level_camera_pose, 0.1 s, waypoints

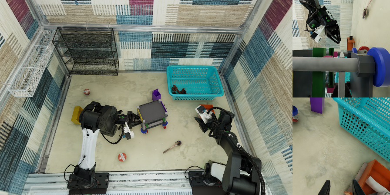R 311 882 484, -40 54 74, 78 -23 58, 30. L -7 904 468, 100 0 -5, 0 100 -1, 6. Camera 982, 1 82 57, 100 -1 0
R578720371460554574578477558030 L498726367600500495500600499006

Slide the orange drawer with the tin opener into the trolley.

R585723369476565572592491538030 L498726367600501495499600498000
